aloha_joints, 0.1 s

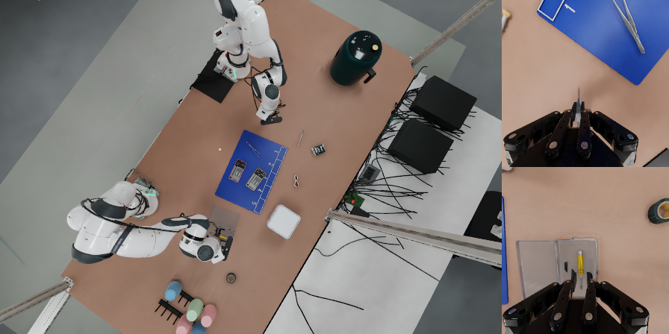R joints 2 11 6 -140 -2 152 -4, 480 -453 57, 1 -1 -100, 25 -97 1, 26. L joints -32 2 1 -158 0 160 16, 335 330 51, 0 0 -100, -74 -67 0, 14. Camera 513 -136 1423, -7 10 -99, 84 54 0
[-0.565, 0.028, 0.012, -2.762, 0.006, 2.798, 0.283, 0.15, 0.029, 0.199, 0.106, -2.447, -0.042, 2.655, -0.067, 0.29]

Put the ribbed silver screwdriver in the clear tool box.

[-0.599, -0.132, 0.020, -2.711, -0.199, 2.643, 0.306, 0.00, 0.001, 0.063, 0.133, -2.450, 0.135, 2.518, -0.194, 0.40]
